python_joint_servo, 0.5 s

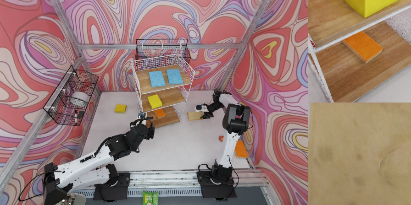R joints -12 128 101 -70 -34 -110, 413 -298 63, 1 56 -83, 100 7 6, 56. L joints -58 55 46 -24 -34 -24, 238 101 245, 84 -29 -46, -30 -95 6, 90. Camera -132 57 884, 64 -1 -77, -1 -100 0
right.servo_j([-0.214, 2.240, 1.769, -1.226, -0.585, -1.914])
right.gripper.move(0.056)
left.servo_j([-1.010, 0.958, 0.795, -0.424, -0.588, -0.418])
left.gripper.move(0.090)

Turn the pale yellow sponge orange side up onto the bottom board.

right.servo_j([-0.279, 1.852, 1.273, -0.899, -0.732, -1.936])
right.gripper.move(0.015)
left.servo_j([-0.864, 0.867, 0.815, -0.511, -0.245, -0.553])
left.gripper.move(0.091)
